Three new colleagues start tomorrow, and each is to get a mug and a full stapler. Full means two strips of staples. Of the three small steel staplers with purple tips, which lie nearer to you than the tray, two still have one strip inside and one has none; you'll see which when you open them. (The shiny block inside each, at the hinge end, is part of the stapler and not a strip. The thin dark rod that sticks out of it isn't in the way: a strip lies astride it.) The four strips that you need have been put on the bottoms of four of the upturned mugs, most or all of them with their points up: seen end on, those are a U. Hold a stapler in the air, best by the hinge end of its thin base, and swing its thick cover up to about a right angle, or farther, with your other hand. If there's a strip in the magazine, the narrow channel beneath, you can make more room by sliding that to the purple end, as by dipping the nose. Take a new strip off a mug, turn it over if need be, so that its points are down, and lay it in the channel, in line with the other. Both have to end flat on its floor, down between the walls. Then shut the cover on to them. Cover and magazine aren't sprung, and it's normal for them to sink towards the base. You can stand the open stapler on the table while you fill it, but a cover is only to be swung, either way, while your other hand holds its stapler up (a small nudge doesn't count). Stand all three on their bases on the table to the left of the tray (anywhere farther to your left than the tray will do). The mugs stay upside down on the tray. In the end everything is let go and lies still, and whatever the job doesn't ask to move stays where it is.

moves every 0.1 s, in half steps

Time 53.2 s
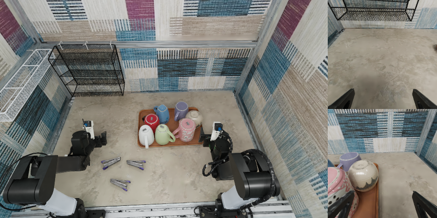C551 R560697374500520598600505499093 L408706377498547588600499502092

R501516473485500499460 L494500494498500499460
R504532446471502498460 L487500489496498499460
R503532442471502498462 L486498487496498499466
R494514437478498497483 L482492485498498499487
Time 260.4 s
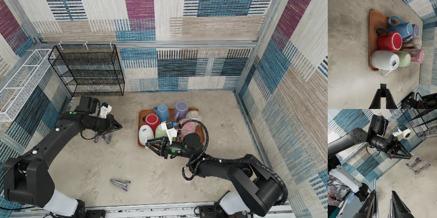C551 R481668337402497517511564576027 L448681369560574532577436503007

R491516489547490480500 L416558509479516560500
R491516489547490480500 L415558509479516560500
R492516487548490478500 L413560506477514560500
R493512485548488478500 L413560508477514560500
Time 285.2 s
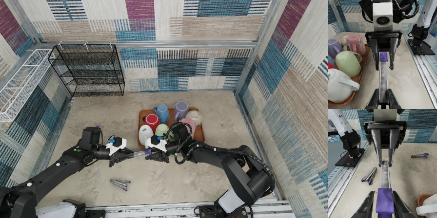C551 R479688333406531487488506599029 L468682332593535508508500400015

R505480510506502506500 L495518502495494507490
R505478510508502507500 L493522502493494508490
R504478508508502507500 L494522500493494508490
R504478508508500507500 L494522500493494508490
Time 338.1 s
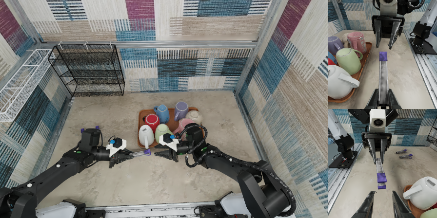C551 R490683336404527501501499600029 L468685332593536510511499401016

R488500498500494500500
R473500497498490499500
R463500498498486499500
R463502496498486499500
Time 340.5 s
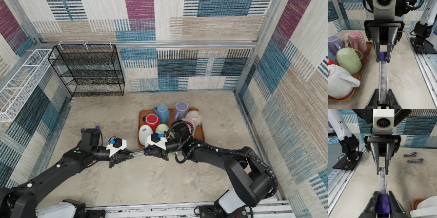C551 R478684335405528489489501599017 L467685332592537510511499401016

R501500498500498500507
hold
hold
hold
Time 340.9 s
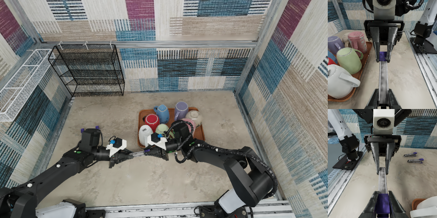C551 R478684335405528489489501599017 L467685332592537510511499401016

R499494496495498496500
R498486495492496493500
R486462497497498497500
R473438497503498503500
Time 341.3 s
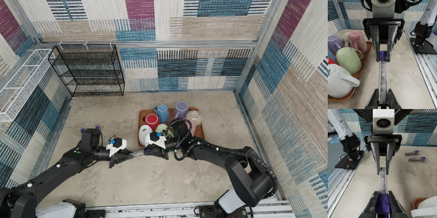C551 R478683335406531487488504599017 L467685332592537510512498401016

R458420498508500513500
R444404497513500524500
R434406494511502529500 L503496499
R430416495509504530500 L503496499
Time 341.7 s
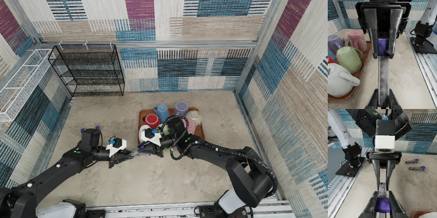C551 R472674334404525485485501599017 L467685332592537510511499401016

R448438499507506523500 L503496499
R449456499502506520500 L502496501
R454466499500506519500
R450470498500506519500
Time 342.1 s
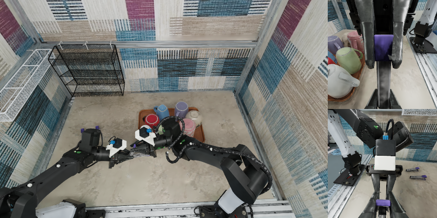C551 R465671332403518485485501599017 L467685332592537510511499401016

R454478499499506515500
R462482500498506512500 L501496503
R466486499499506508500 L501496503
R471488498499506508500 L501496503
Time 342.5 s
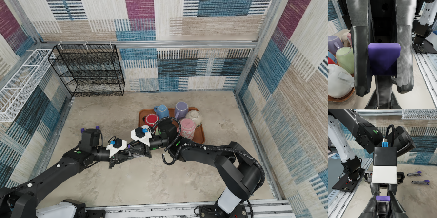C551 R460670332402514484484502599017 L467685332592537510511499401016

R471492498500506506500 L501496503
R471494498500506506500
R472496497500506506500
R477496498501506504500
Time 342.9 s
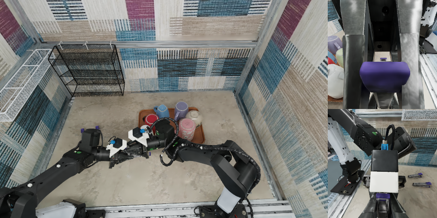C551 R458670332402512484484503599017 L467685332592537510511499401016

R484496499501506504500
R487496500501506504500
R490496499501506503500
R490496499
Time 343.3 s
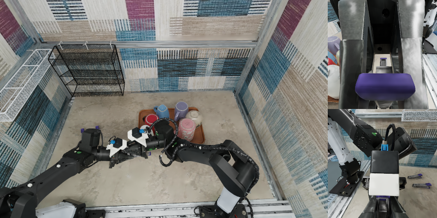C551 R457670332402511484485502599017 L468685332592537510511499401016

R492496499
R492496499
R496496499
R498496499
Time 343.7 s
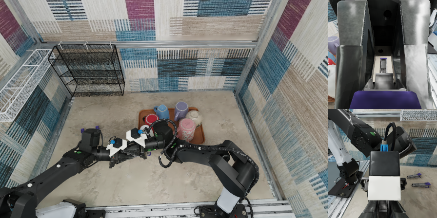C551 R456670331402512486487502599017 L468685332592537510511499401016

R500496500
R500496500
R501496498
R501496498
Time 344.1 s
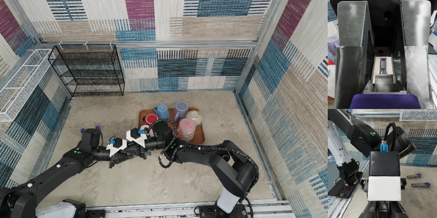C551 R456670331402511487487502599017 L468685332593537510511499401016

R501496498
hold
hold
R501498498499498502514
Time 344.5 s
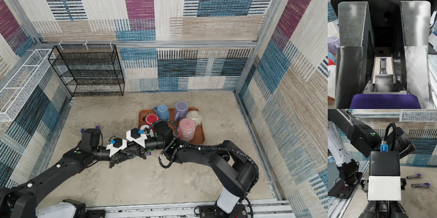C551 R456669331401511487487502599019 L468685332593536510511499401016

R501498498500498500513
R502500501498500499507
R506508508
R505508510 L499504497
R506506508 L499504497
R506508508 L498504499
R504506506 L498504499
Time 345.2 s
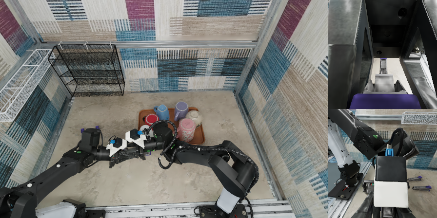C551 R455669330401509486486501599030 L468684332593536510511499401016

R533504509499506497500
R562502511499512497500
R557496507500512500500
R557498501496502492500 L487512508494490511490
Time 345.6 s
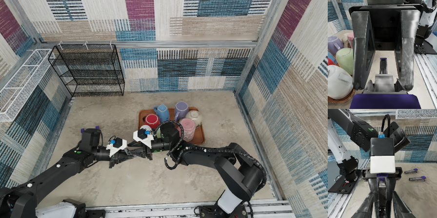C551 R463671332401512491492504600030 L468685332592537510511498401016

R556512498489492483500 L473522518490478522490
R545522492488490481500 L475518517491480520490
R538532511493488470493 L465514528492472525490
R529536527499482461493 L456512536492466529490
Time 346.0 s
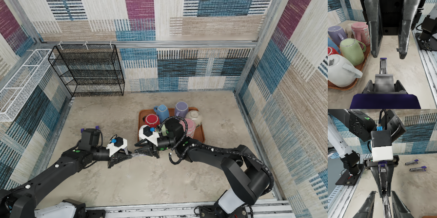C551 R469674335403522488490511599025 L464688334587547516520496402016

R526530547509480456500 L445510549493456533490
R530542559511480451500 L441510556494450536490
R534562550512476447500 L437510561493446532490
R536564544513474445500 L434512564495444526490
